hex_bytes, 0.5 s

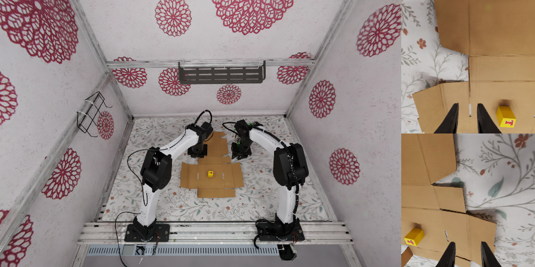R 181 817 485, -22 97 -5, 98 22 -5, 31. L -34 806 488, -3 99 10, 100 4 -4, 25. Camera 891, -2 78 63, 100 2 0

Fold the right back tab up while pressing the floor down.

8007FD8048087FD800A7575E81D8166AE915A7EEBF
